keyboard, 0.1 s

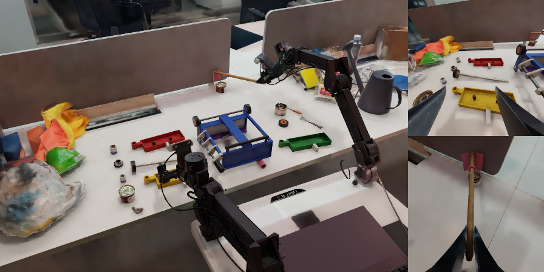R 255 815 1512, -60 71 36, 54 3 84, 12. L -105 810 940, -51 24 83, 86 6 51, 88. Camera 930, 0 60 80, 100 0 0

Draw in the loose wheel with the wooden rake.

R> x12
